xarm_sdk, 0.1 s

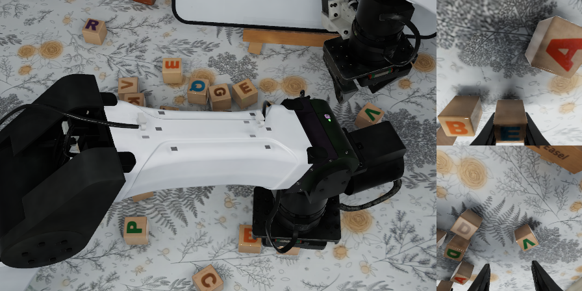R 360 -152 87, -1 -1 -100, 39 -92 1, 47. L 159 -64 27, -1 1 -100, 0 -100 -1, 29. Camera -99 -1 724, 49 5 -87, 7 -100 -2
right.set_servo_cartesian([359.8, -151.8, 87.2, 179.5, 0.5, 23.1])
right.set_gripper_position(426)
left.set_servo_cartesian([159.1, -64.4, 27.2, -179.4, 0.8, 0.1])
left.set_gripper_position(260)

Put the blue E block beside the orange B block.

right.set_servo_cartesian([359.8, -151.8, 87.3, 179.5, 0.5, 23.1])
right.set_gripper_position(432)
left.set_servo_cartesian([160.8, -63.3, 23.1, -179.4, 0.8, -0.3])
left.set_gripper_position(380)
